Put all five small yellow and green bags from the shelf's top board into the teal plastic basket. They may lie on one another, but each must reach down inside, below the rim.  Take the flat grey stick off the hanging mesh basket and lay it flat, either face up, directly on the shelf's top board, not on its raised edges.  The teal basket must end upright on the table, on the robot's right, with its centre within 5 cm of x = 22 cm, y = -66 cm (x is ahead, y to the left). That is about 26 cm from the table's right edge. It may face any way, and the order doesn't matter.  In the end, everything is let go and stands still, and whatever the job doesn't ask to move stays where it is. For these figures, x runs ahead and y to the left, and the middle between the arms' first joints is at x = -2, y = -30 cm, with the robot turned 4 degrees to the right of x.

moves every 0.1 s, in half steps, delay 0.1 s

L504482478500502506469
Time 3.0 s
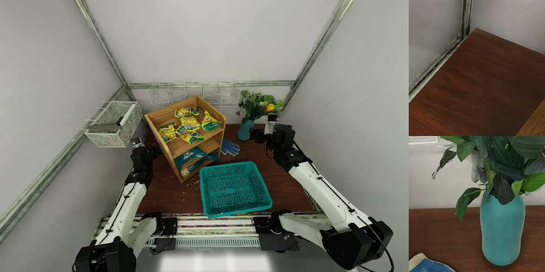C550 R576627360492534594599510505089 L416648343463538585589487544089

L506462456498504513469
L516434423498508524483
L522418400494510532500
L530412391491516538500
L534410390487518542500
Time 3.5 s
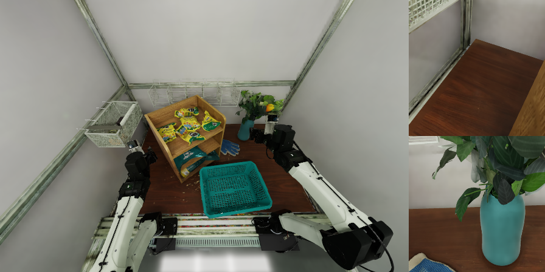C550 R576627360492534594599510505089 L419637332464531588592494540058

L538414397481522545500
L543418403478526547500
L543422417477530546500
L541426427477532546500
L542422442480534546500
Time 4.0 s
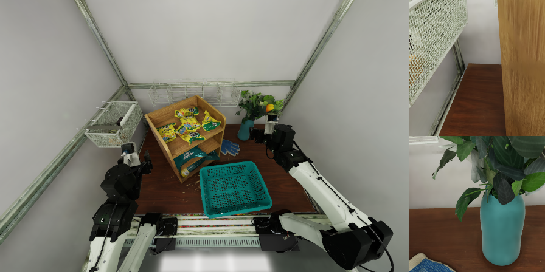C550 R576627360492534594599510505089 L429614314474523594596517522058

L546418455481536545500
L552422477483536543500
L556426492484536542500
L557434502487536542500
L556438505490534542500
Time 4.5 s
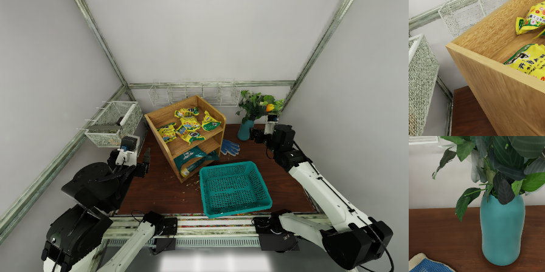C550 R576627360492534594599510505089 L442593308497522597592539494058

L561450507491532544500
L566462510491532544500
L539484507492518535500
L538498509493514537500
L548506508494518541500
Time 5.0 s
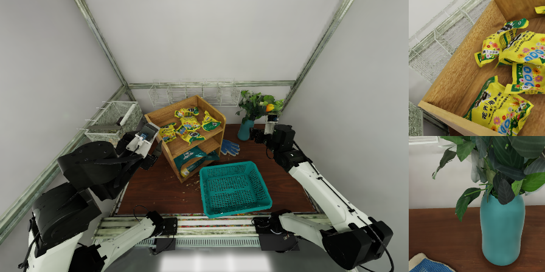C550 R576627360492534594599510505089 L456583311514527595577557472058

L538500503497516532500
L541514509497512535500
L544526509497510538500
L539522504499508534500
L539536507499504537500
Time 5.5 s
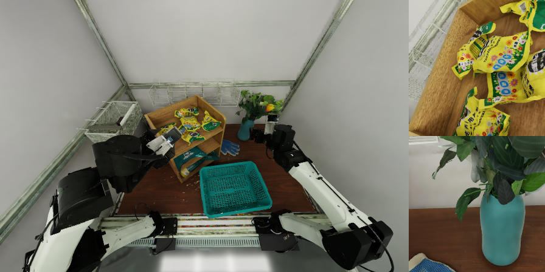C550 R576627360492534594599510505089 L467585313521534592561569461058

L534544507499502537500
L535550506499502537500
L524548505500500533500
L511538503503498527500
L504528502505496523500
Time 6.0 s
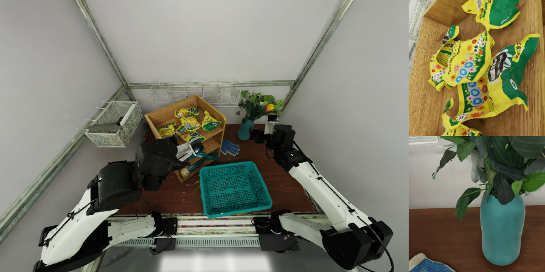C550 R576627360492534594599510505089 L479596314518542589540579454058

L503518503506496516500
L503510503505496512500
L501510504505496509500
L503508503505496509500
L506510503504496510500
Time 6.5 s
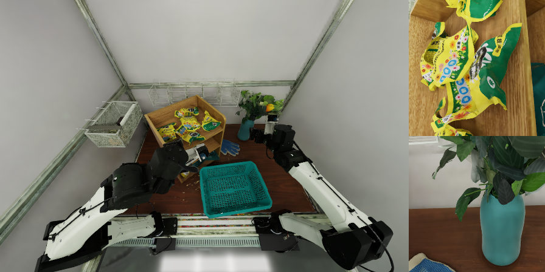C550 R576627360492534594599510505089 L480601314514543589532583454058

L506508503505498509500
L503506503504498507500
L498504504503496506500
L497496503504496502500
L497494503
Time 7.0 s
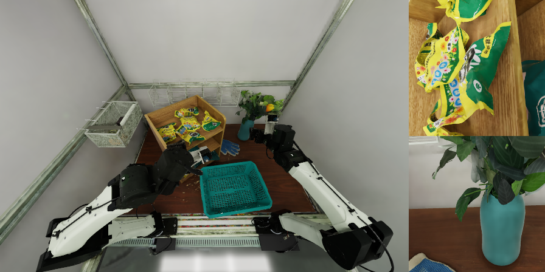C550 R576627360492534594599510505089 L482603314513544589528585455058

L497494503
L497496503
L497496503
L497496503
L497496503
L498502515
L499510528504496499500
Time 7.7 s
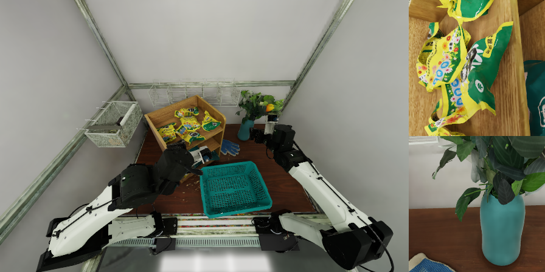C550 R576627360492534594599510505089 L482603314512543589528585455058

L501520548506496497500
L502524561506496495500
L504508545506500492500
L510498543507504490500
L514494539507506490500
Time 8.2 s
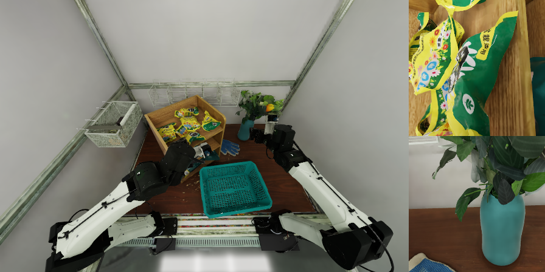C550 R576627360492534594599510505089 L481610323507543590529586457058

L511502541505504493500
L512500530504504496500
L512502527503504497500
L512504525
L507504526
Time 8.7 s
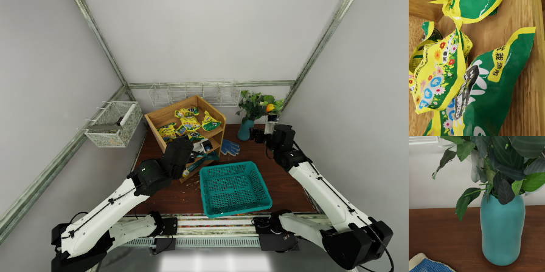C550 R576627360492534594599510505089 L482610328509541591531586459058

L507506526
L506506524
L505506523
L506504521
L506502516
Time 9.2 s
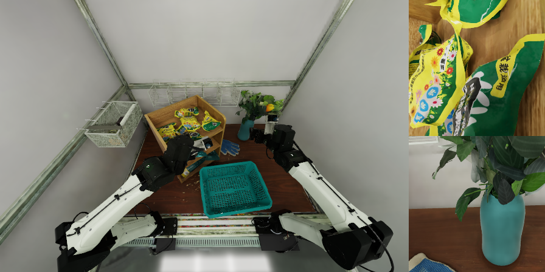C550 R576627360492534594599510505089 L483612333509540591531586459058

L505502512
L501500507
L500500506
L500500506
L500500506
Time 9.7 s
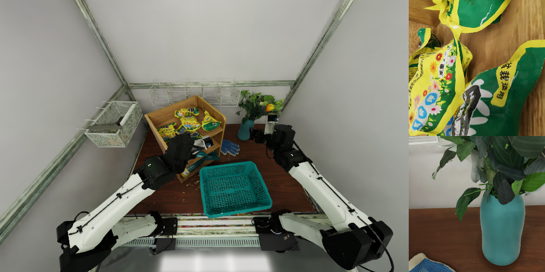C550 R576627360492534594599510505089 L483612334510540591531586459058

L500500506
L500500506
L500500506500500497460
L498500504499500499460
L500500503500500500460
L497500503500500500475
L496498501500498500478
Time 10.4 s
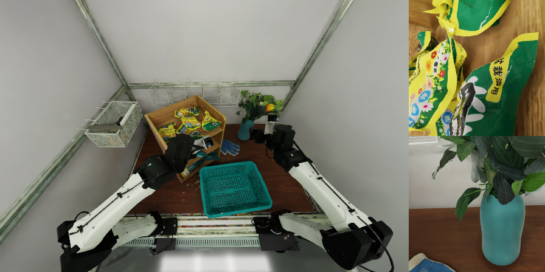C550 R576627360492534594599510505089 L484612334511540591530586458023

L496498501501498499478
L496498501501498499478
L495480480505500506490
L493460460508500514490
L487434427516504526490
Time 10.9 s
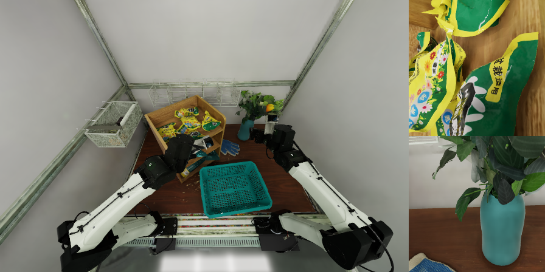C550 R576627360492534594599510505089 L484613334511540591529586458023

L481408400521508535490
L477402396526512534490
L474408404527514532490
L473438438520506525490
L496476455513510523490
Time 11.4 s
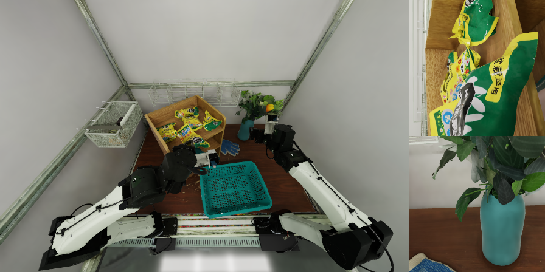C550 R576627360492534594599510505089 L488602317517534593509593464023

L523500463506518521490
L528504469504518516490
L541522473498522510490
L550536481495524507490
L567546479490528504490
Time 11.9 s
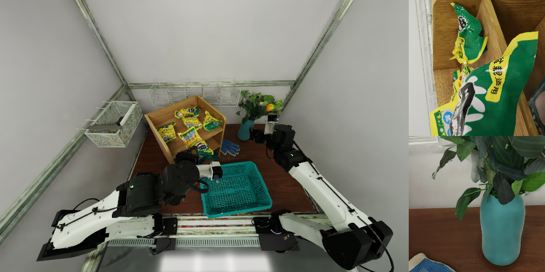C550 R576627360492534594599510505089 L492601310525532591494595468023

L577544478489532497490
L581542479488532492490
L581546479486532491490
L561524484490524490490
L561524484491522487490
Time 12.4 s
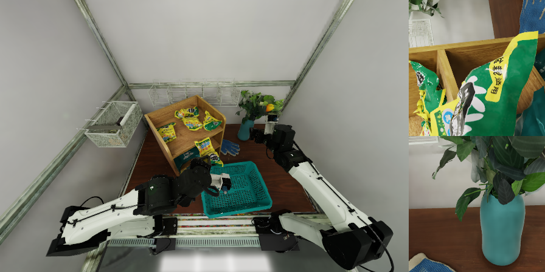C550 R576627360492534594599510505089 L506615306539543581482590461023

L563526483488524484490
L572540480486526485490
L559526484488522487490
L559526484489522485490
L561526484487522482490
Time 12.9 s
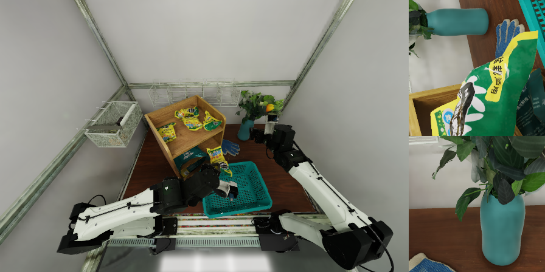C550 R576627360492534594599510505089 L515625303549549572478587455023

L569538483485524481490
L554524488488518484490
L556526487487518482490
L559524487485520478490
L567536484481522477490
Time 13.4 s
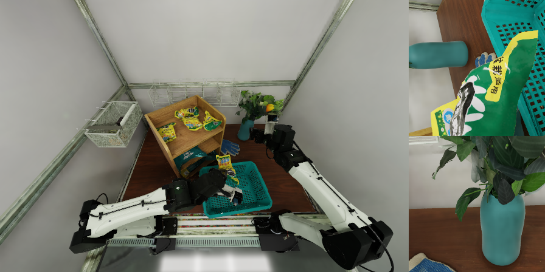C550 R576627360492534594599510505089 L525636300560554559474583450023

L553524489485516481490
L556524489484516477490
L560522491483516472490
L567536493479516471490
L568548497476514471490
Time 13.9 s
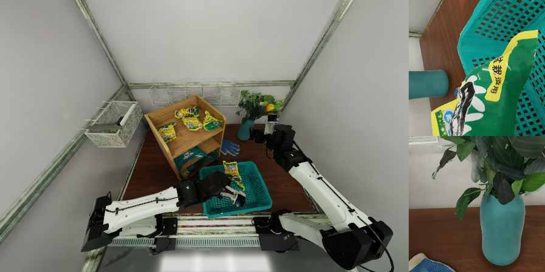C550 R576627360492534594599510505089 L533648298568557546473578444022

L568546500476514468490
L561530504480510467490
L561526507482508465490
L559526508484508465490
L553522508486506470490
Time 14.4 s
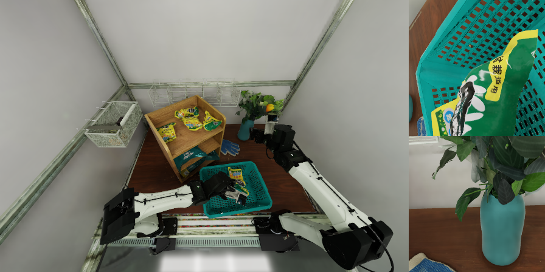C550 R576627360492534594599510505089 L542665299575557534476571434022

L545532507488506473490
L542530507491506473490
L538532506493506474490
L530510505495504477490
L527500505497502479490
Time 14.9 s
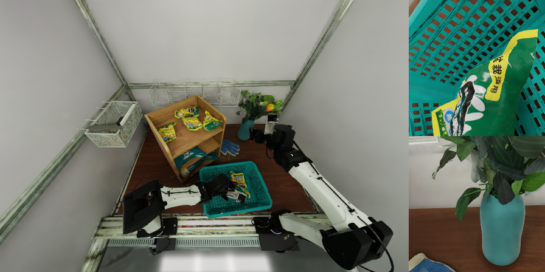C550 R576627360492534594599510505089 L547678300579555528478567429022

L525492504499502479490
L522500504499502482490
L517510503499502487490
L514506503498502489490
L515498505499500487490
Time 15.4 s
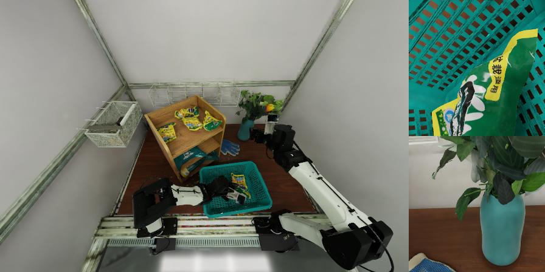C550 R576627360492534594599510505089 L549685300581552526481567428022

L514496503499500487490
L513500502499500490490
L513502502499502490490
L513500502499502490490
L511494500499502490490
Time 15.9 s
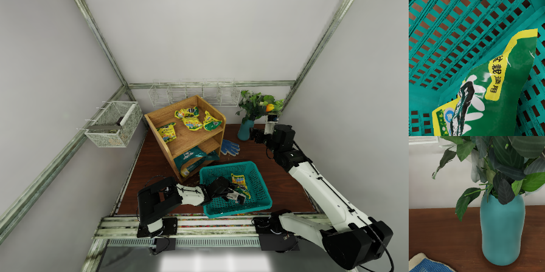C550 R576627360492534594599510505089 L549688300582550526482567428022

L510488502499500490490
L510484502499500490490
L510484502499500493490
L508488500499500493490
L508488500499500493490
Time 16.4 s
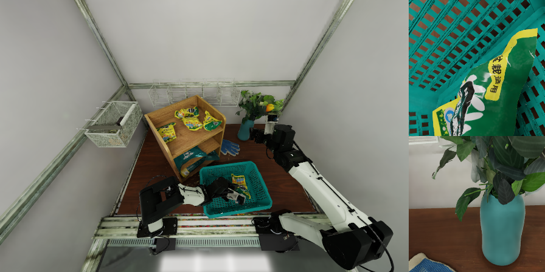C550 R576627360492534594599510505089 L550688300583550526482567428022

L508488500499500493490
L508488500499500493490
L508488500499500493490
L508490500497500494490
L506492500
L504496499
L504496499
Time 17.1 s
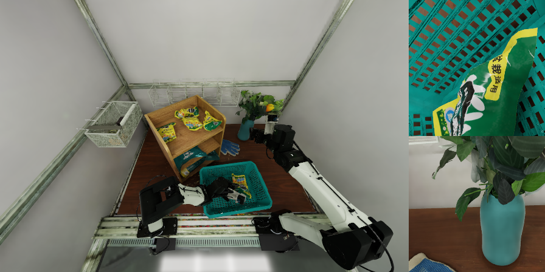C550 R576627360492534594599510505089 L550687300584548526484567428022

L503496500
L503496500
L503496500
L503496500
L504496502
L504496502
L504496502
L504496502
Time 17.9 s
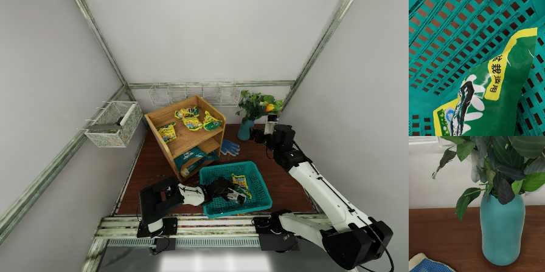C550 R576627360492534594599510505089 L550687300584548526484567427022

L504496502
L503496503
L504496502
L503496503
L503496503501500499540
L503496503501500499540
L503498503501500499540
L501502501501500501529
L500504500500500503523
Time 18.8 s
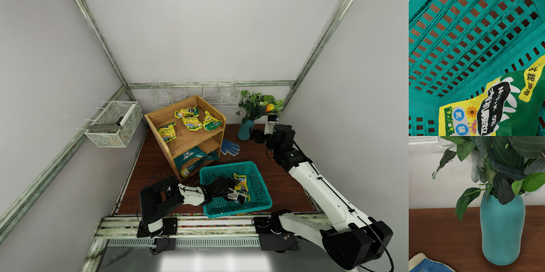C550 R576627360492534594599510505089 L551686300585546526485568428071

L499506501500500503510
L497508500
L499508501
L497508500
L480490496
L462472491496498504500
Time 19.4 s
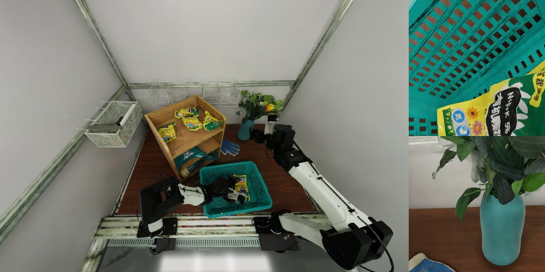C550 R576627360492534594599510505089 L551686300585545526486568428087

L437440488490488504500
L420414487483480502500
L422414493476468500500
L425438498466460504500
L433472504460454510500
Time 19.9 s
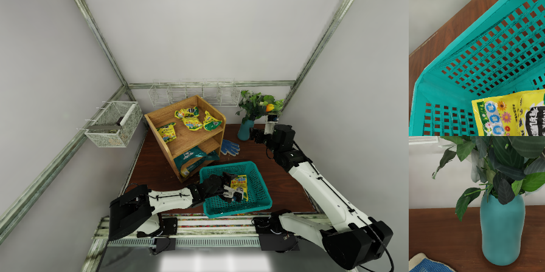C550 R576627360492534594599510505089 L542666299587539531498565424087

L442484505457452510500
L449468512460450504500
L451452515465450500500
L449440525469448496500
L445438529470448495500
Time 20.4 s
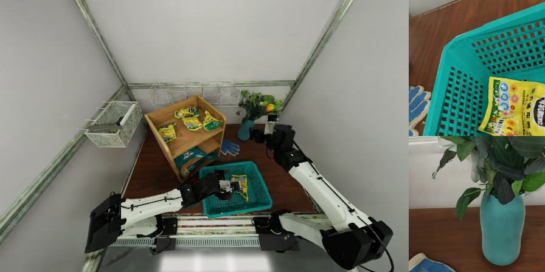C550 R576627360492534594599510505089 L534656301578544544522547414087

L441440533472448493500
L438440536473446495500
L433436540475446493500
L429434544478444493500
L420432549479444492500
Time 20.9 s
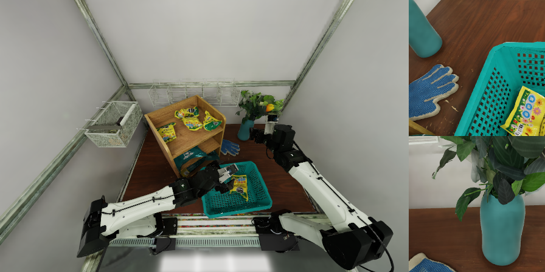C550 R576627360492534594599510505089 L529642307570544557547532418087

L414432552482442492500
L410432550483442491500
L408432547483442491500
L409438546482444489500
L412446546481444491500
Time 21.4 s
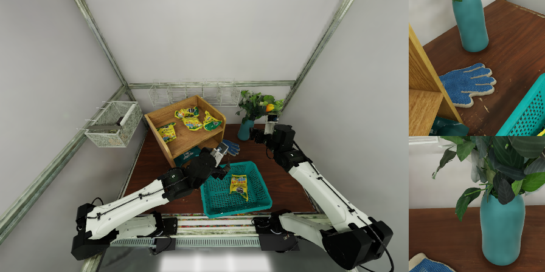C550 R576627360492534594599510505089 L518623318553542573576514437087

L418460546479446492500
L423474544476446495500
L423482541475446493500
L423482538476446492500
L422486537475446491500
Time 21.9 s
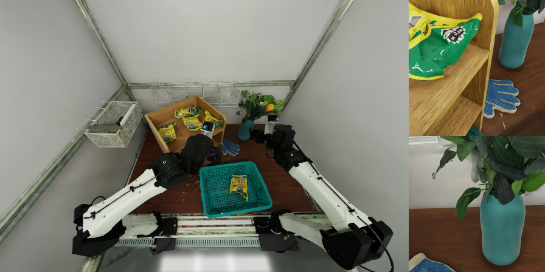C550 R576627360492534594599510505089 L508609328536543583593495462087

L424488535475448491500
L426496535475448491500
L428502531475448491500
L429510530475448491500
L428514528476448492500
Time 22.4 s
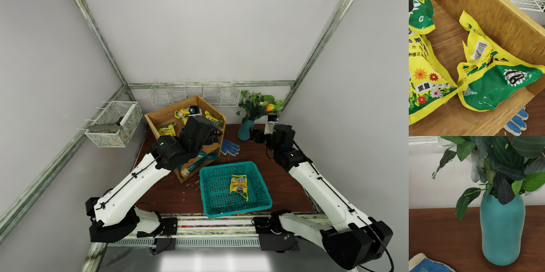C550 R576627360492534594599510505089 L499602338519549585597477492087

L439518513482460498500
L440522509482464501500
L445522505482466501500
L446516512484464501500
L453520505486472505500
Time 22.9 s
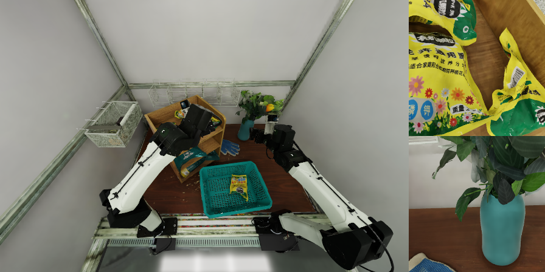C550 R576627360492534594599510505089 L493601344506554584592465516087

L455526498487476507500
L455524495488478508500
L455518498490478507500
L457516504490478507500
L457518504488478508500
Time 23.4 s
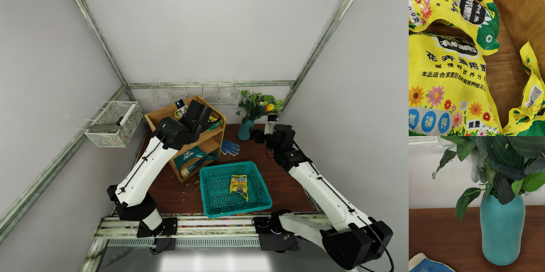C550 R576627360492534594599510505089 L490602346500558582587460528087

L459520503488478508500
L462520494490484512500
L466520490489488515500
L468516486491492517500
L469514487494492517500
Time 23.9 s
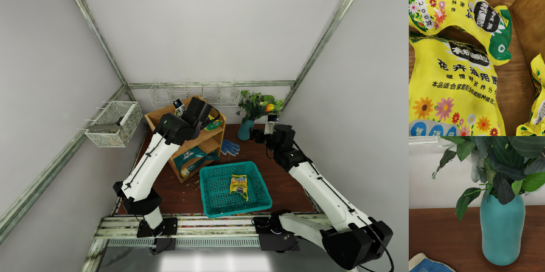C550 R576627360492534594599510505089 L488603348497560580584458535087

L471514489494492517500
L471514489494494517500
L471514489494494517500
L472514490494494517500
L472514490494494517500
L472514490494494517500
L474514489494494517500
L471514489494494517500
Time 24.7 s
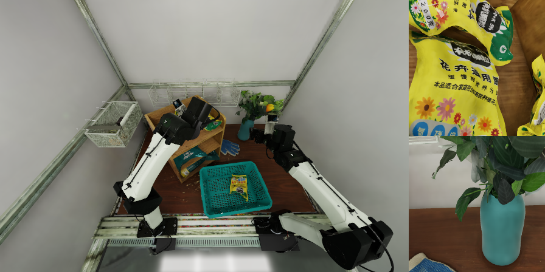C550 R576627360492534594599510505089 L488603348496560580583458536087

L475514491492494515500
L478514491494496514500
L478512491494496514500
L479510492495496513500
L479510492495496513500
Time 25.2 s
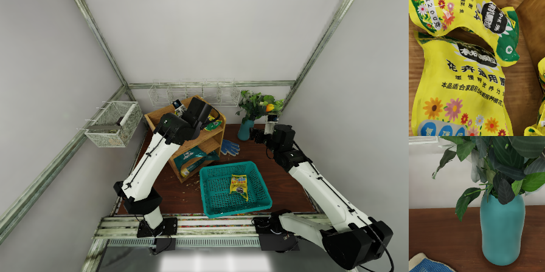C550 R576627360492534594599510505089 L487603348494560580584460537087

L481510491495496513500
L481510491495496513500
L481510491494496511500
L481510491494496511500
L482510492494498511500
L482510492494498511500
L482508492495498510500
L485508492495498510500
L485510492495498510500
L485508492495498510500
L485508492495498510500
L485508492495498510500
L485508492495498510500
L485508492495498510500
L485508492495498510500
L486506494497498508500
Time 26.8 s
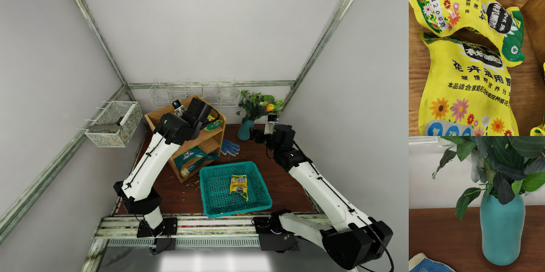C550 R576627360492534594599510505089 L486604348493561579584461538087

L490504495498498507500
L493502498
L493502498
L496502498
L496502498
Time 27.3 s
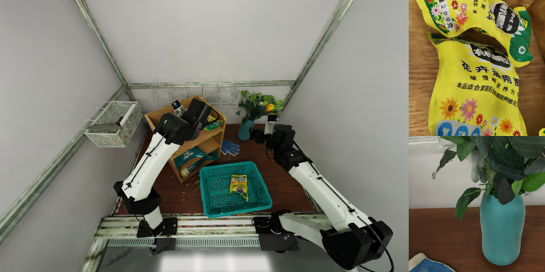C550 R576627360492534594599510505089 L485604347491561578585463539087

L496502498
L499514514497498503500
L499526525496496501500
L501534537494494500500
L507530531494496500500
L510528529
L512520525497500494500
L506512521499500493500
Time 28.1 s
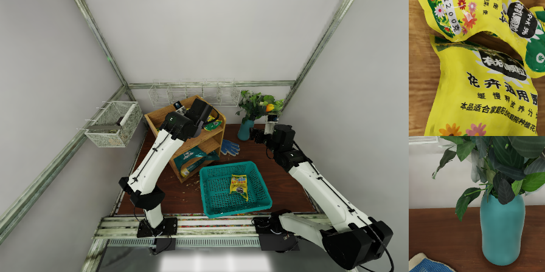C550 R576627360492534594599510505089 L484609352486564576584467543087

L508512520500500494500
L511516520
L513518520
L511518520497502494500
L511512517
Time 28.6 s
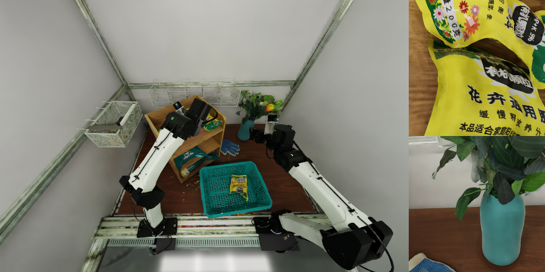C550 R576627360492534594599510505089 L483612355485564576583466545087

L512510513
L514508509
L512506508
L511504506
L511504506
L511504506
L511504506
L511504506
L511504506
L511504506
L510504505
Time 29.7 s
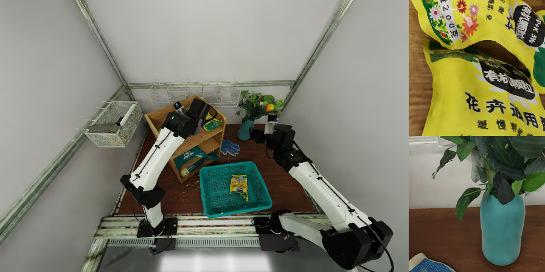C550 R576627360492534594599510505089 L483613356486565575582465545087

L507502505
L504500502
L504500502
hold
hold
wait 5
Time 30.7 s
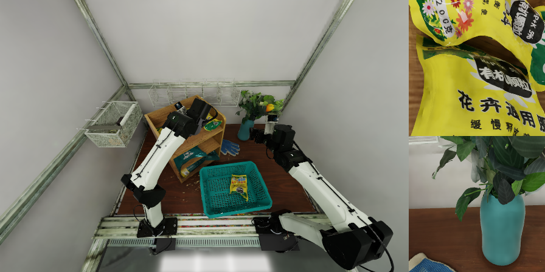C550 R576627360492534594599510505089 L484613357487565575582465545087

hold
hold
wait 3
L500500500501500501460
L500500500501500501460
L499502499499500501460
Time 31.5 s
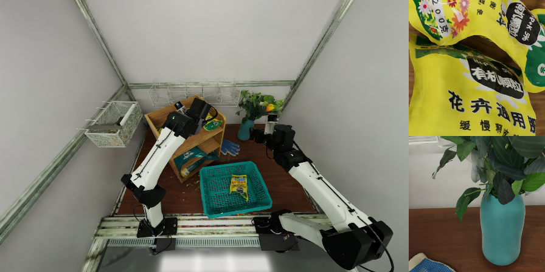C550 R576627360492534594599510505089 L485613357488564576582463544060

L496506496496500504460
L496506496496500504460
L496514496494500505467
L496516496494500505469
L496516496494500505469
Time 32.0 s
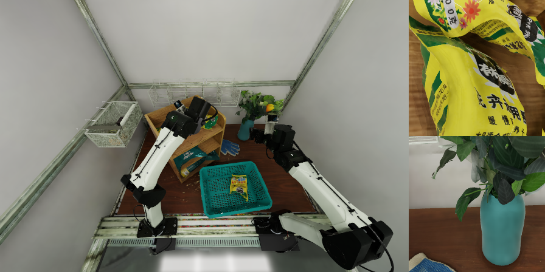C550 R576627360492534594599510505089 L485611357489563577582461543031

L496516496494500505469
L492504477498502515490
L489492459500504524490
L486476434504508534490
L484462414506512538490
L480452407508512539490
L484446403513514532490
